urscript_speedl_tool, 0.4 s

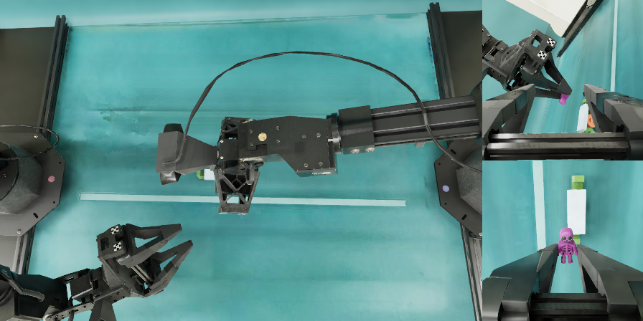R -27 606 141, -19 98 4, 2 -3 100, 12. L -103 562 21, 91 0 42, 20 88 -44, 45. Camera 692, -1 96 27, 100 1 0

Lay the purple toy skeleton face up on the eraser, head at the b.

speedl(in_tool([-0.001, 0.017, 0.018, 0.06, -0.33, -0.05]), a=5) # right
rq_move(218) # right
speedl(in_tool([0.000, 0.000, 0.000, 0.00, 0.00, 0.00]), a=5) # left
rq_move(45) # left
